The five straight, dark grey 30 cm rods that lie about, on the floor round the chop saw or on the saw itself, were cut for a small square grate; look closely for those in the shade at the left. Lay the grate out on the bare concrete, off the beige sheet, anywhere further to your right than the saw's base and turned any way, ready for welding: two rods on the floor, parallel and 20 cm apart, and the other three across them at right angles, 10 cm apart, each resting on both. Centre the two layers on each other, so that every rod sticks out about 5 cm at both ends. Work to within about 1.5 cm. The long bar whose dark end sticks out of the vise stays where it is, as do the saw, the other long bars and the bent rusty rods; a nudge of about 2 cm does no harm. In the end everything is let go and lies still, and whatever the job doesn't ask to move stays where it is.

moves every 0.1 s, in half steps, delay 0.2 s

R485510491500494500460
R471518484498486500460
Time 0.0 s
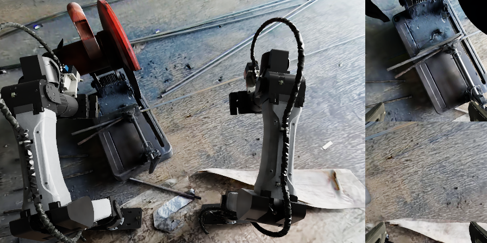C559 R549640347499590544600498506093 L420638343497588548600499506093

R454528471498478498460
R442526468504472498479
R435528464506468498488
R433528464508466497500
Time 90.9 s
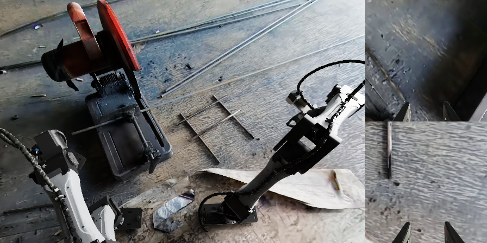C559 R607682358475591534583502556039 L399678307459588522540495592038

L457536449488470495500
L454540445488468495500
L450540441488466495500
L458536445490468495500
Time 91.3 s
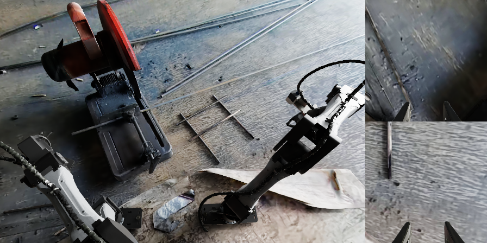C559 R607682358475591534583502556039 L391680302457589514524496597038

L456536443490466495500
L458534447492468495500
L454532443492466495500
L460528449494470494500
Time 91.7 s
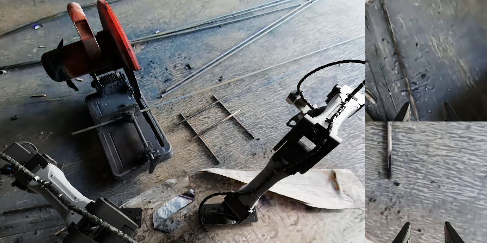C559 R607682358475591534583502556039 L382683296456590506508497600038

L467520458494476496500
L474514464496480498500
L480512469496482498500
L486514471496484496500
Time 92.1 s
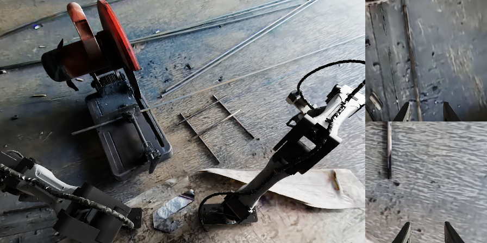C559 R607682358475591534583502556039 L375686291457590499494498600038

L490514473496484496500
L492514472496484494500
L492514472496486494500
L492516470494486494500
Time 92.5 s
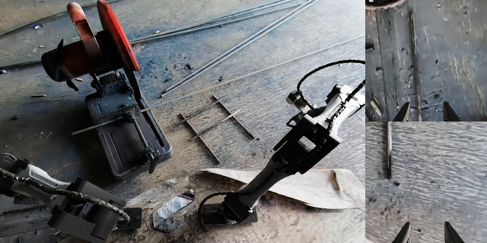C559 R607682358475591534583502556039 L372687289457590498488497599038

L498516474494488494500
L505514478494490494500
L507512480494492494500
L509512479494492494500
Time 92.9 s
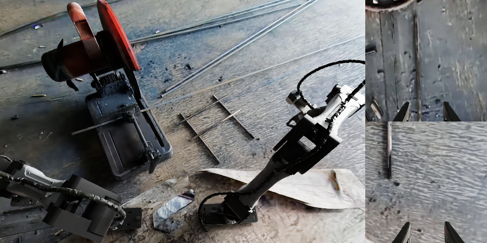C559 R607682358475591534583502556039 L369687288457590497485497599038

L509514479494492494500
L509514479494492494500
L511514479494494494500
L511512483494494494500
L511512487494496494500
L511512491496498494500
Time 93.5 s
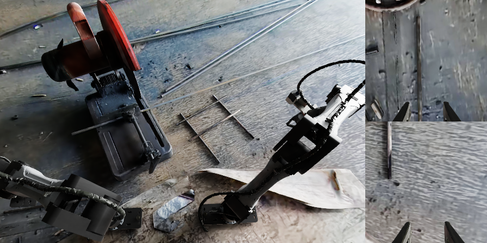C559 R607682358475591534583502556039 L369687287457590495482497598038

L510510493
L510508495
L508506497
L504504498
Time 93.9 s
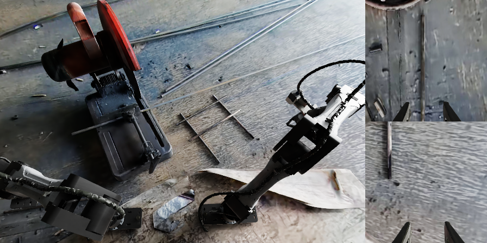C559 R607682358475591534583502556039 L370688285458591493481499598038

hold
hold
hold
hold
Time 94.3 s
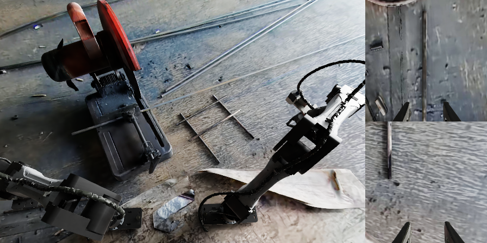C559 R607682358475591534583502556039 L370689285460591493481499598038

L496524498
L492550495
L488572495
L480576499502504504500
L472566508503506510500
L469552512505506512500
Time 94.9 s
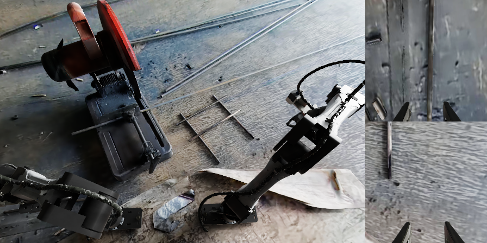C559 R607682358475591534583502556039 L372698282463593490479502598038

L469538514507504514500
L469518514507504514500
L475514514507504512500
L477514514507504510500
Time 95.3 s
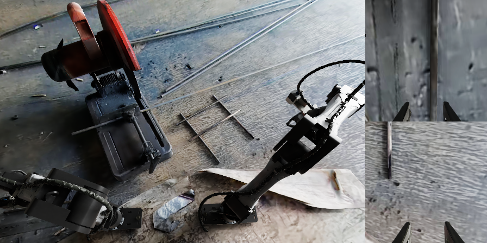C559 R607682358475591534583502556039 L372708282463592490480503598038

L483520511504504506500
L487520511504502504500
L487516511504502506500
L487514511504502506500
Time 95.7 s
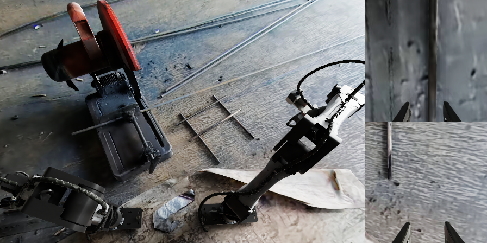C559 R607682358475591534583502556039 L370712282461592491481502598038

L489516511504502506500
L489514511504502506500
L489508511504502506500
L495506508
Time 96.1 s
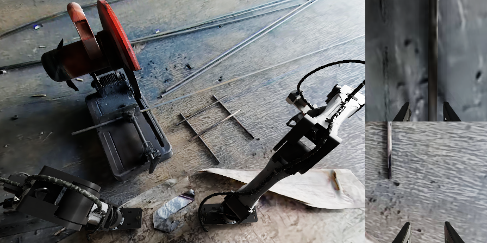C559 R607682358475591534583502556039 L370714282460591491481502598038

L499506508
L501508508
L501508508
L503508508
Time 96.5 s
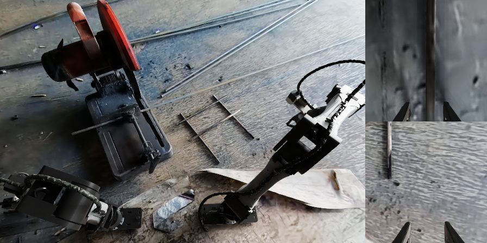C559 R607682358475591534583502556039 L368714282458590491481500598038

L506506506
L508508503502502494500
L508508503502502494500
L508506503
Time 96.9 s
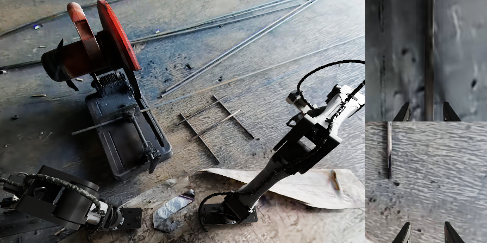C559 R607682358475591534583502556039 L368714283457590491481500598038

L508506503
L508506503
L508506505502502494500
L504502504502502494462
L500496502502502494462
L502492504504502494484
L502492506504502494492
L502492504504502496492
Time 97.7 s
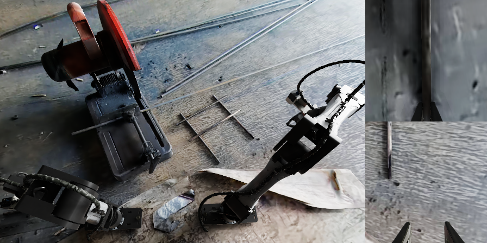C559 R607682358475591534583502556039 L367714282456590491481501598010

L500490506504502496492
L500480504504502496492
L502468504504502496492
L502446504
L500426504
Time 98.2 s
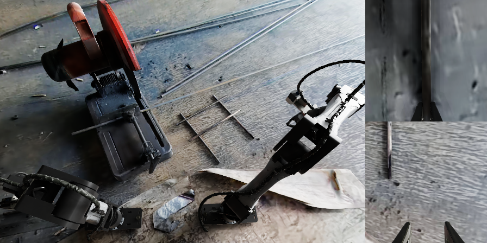C559 R607682358475591534583502556039 L367714282457590491481501598010

L509412513502506500491
L512400523502510506491
L527406538501518508491
L543418549501522508491
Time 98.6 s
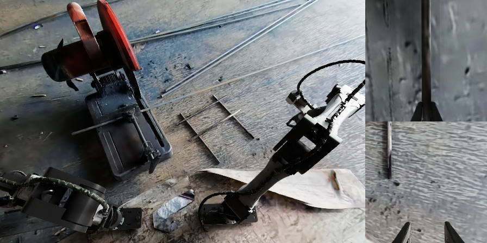C559 R607682358475591534583502556039 L371708283462592493482501598010

L549430549500522506491
L553436547500520506491
L551436545501520508491
L547436543501520510491
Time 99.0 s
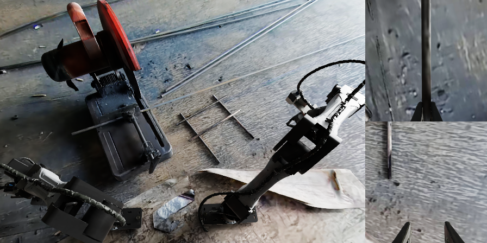C559 R607682358475591534583502556039 L379700291463593499497500600010

L547434541503520510491
L549434541503520510491
L549436541503520510491
L553438539503522510491
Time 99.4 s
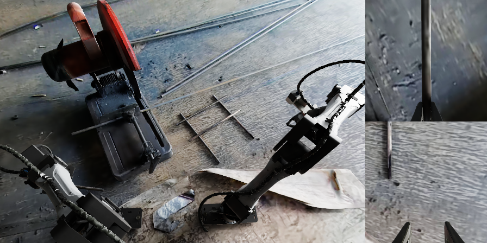C559 R607682358475591534583502556039 L390696299465594505514500599010

L555438536505522510491
L550440533505520510491
L552438531507522510491
L554438530507524510491
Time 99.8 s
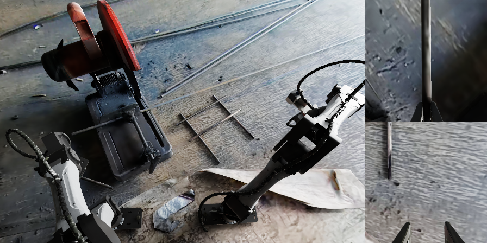C559 R607682358475591534583502556039 L402691307468594510532500595010

L546442525507522508491
L548440523509524507491
L554440522508526505491
L545444519508522505491
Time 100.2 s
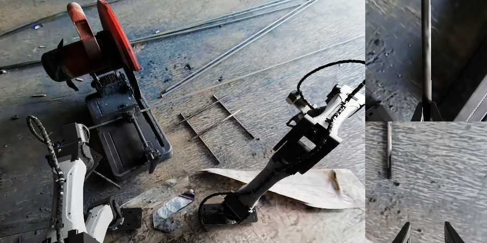C559 R607682358475591534583502556039 L413687312472595516549500587010

L549444519510524503491
L553444519508526503491
L543448517508522503491
L549446519508526501491
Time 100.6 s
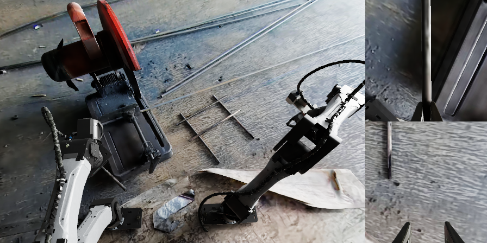C559 R607682358475591534583502556039 L422683315476595520563500578010

L555446518510528499491
L549450515510524499491
L555448518510528499491
L561448518510530497491
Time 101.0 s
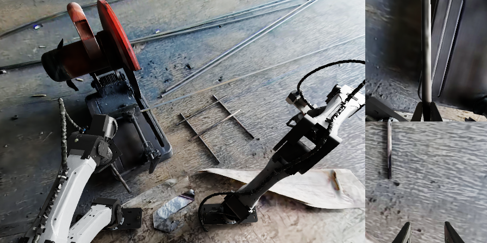C559 R607682358475591534583502556039 L432679317481595524576499564010

L553450517510526497491
L559448520512528495491
L563448520510528495491
L559450518510526497491
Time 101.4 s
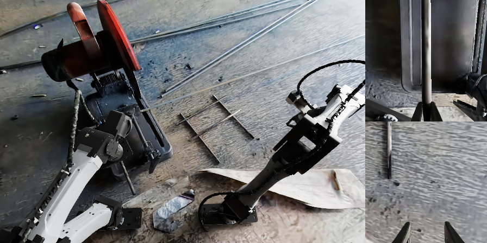C559 R607682358475591534583502556039 L442675320487595527587498550010

L568450522512530495491
L570450521512530495491
L566450522512528493491
L572450525512532493491
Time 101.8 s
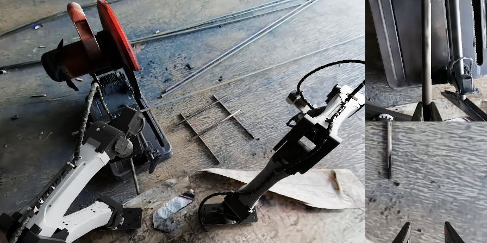C559 R607682358475591534583502556039 L452672322492596528594498535010

L574450527512534493491
L574452527514534493491
L580454531513534491491
L584456532513536491491
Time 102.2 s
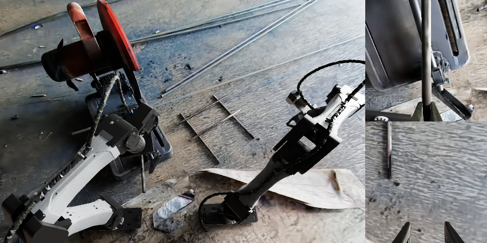C559 R607682358475591534583502556039 L463670324497596528598497518010

L584456532513534491491
L589460536515536489491
L591462536515536489491
L591462536515536489491
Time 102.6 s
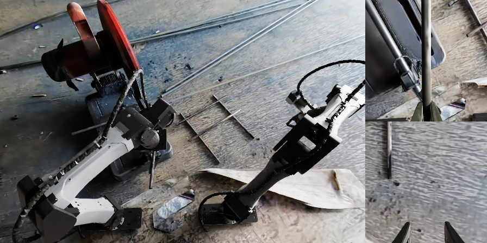C559 R607682358475591534583502556039 L475669328503596527600497501010

L597468540517536489491
L599470540517536489491
L597472540517536489491
L597476542517536489491
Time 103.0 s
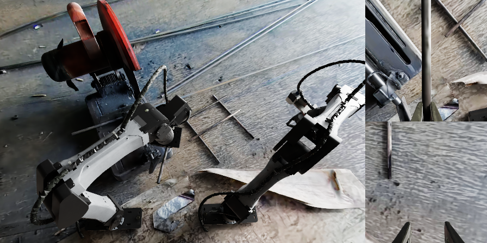C559 R607682358475591534583502556039 L487670331508596527599496483010

L597480542517534487491
L597480542517534487491
L599484542517532487491
L601486543517532487491
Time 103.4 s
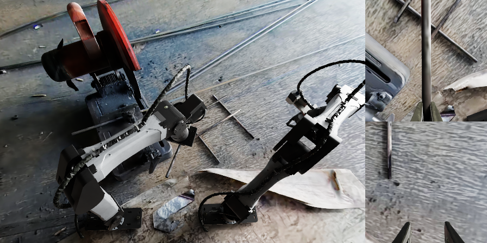C559 R607682358475591534583502556039 L500674336512596526594497467010

L599486542517532487491
L599488542517532487491
L601490541517532487491
L599490540517530485491
